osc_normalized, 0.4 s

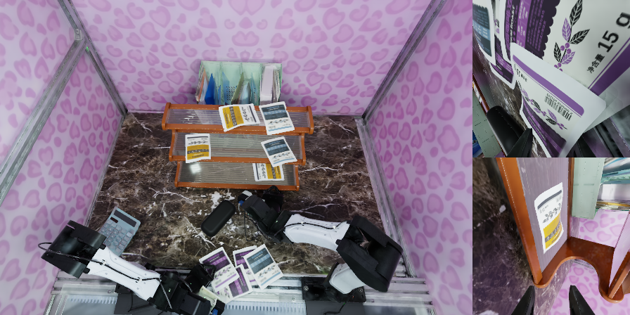R 300 -113 95, 85 -16 -51, 50 -7 86, 34. L 35 100 23, 50 -45 -74, -54 50 -68, 36. Camera -97 1 973, 52 2 -85, 4 -100 -1

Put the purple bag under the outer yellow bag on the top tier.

[0.000, 0.000, 0.000, 0.000, 0.000, 0.000, 0.25, -0.003, 0.000, -0.001, 0.000, 0.000, 0.000, 0.20]
